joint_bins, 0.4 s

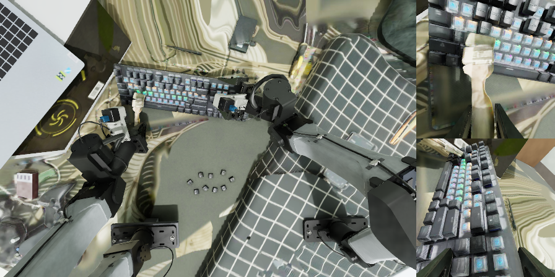R joints 30 134 70 37 -28 -43, 443 54 82, 43 81 -40, 86 -24 45, 75. L joints 9 98 26 25 17 0, 351 305 67, 69 -19 -70, -5 -98 21, 26. Camera 317 99 605, -3 -1 -100, -3 -100 1

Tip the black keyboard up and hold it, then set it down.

128 128 128 128 128 128 172 118 123 129 123 126 122 0
